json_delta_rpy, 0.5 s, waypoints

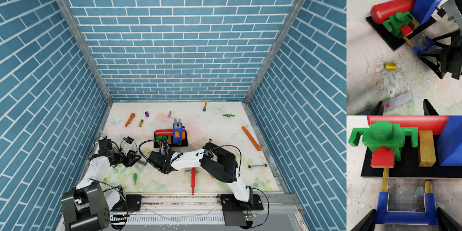R 261 90 27, 69 7 -72, 7 -100 -3, 75. L 224 248 93, 44 -63 -64, -61 -73 30, 48. Camera -123 35 861, 64 0 -77, 0 -100 -1

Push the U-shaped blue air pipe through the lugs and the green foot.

{"right": {"position": {"x": 17.7, "y": 2.3, "z": 1.9}, "rotation": {"roll": -0.2, "pitch": -0.5, "yaw": -0.3}, "grip": 0.36}, "left": {"position": {"x": 0.0, "y": -0.1, "z": -0.2}, "rotation": {"roll": 0.0, "pitch": 0.1, "yaw": 0.0}, "grip": 0.52}}
